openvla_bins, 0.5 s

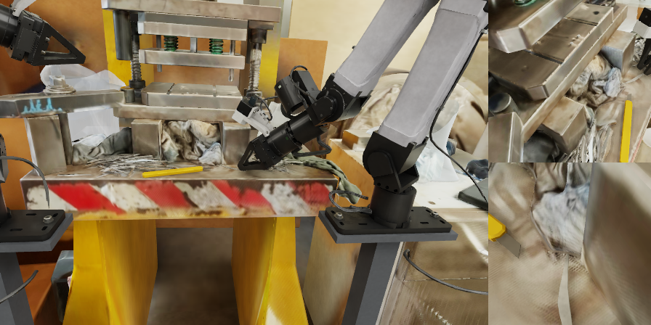R 2 1 687, -73 44 53, 44 -30 85, 18. L -291 -185 529, 65 15 75, 62 47 -63, 29. Camera 274, 6 -93 -37

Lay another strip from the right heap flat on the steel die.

126 134 131 123 129 123 50 128 128 128 128 128 128 81
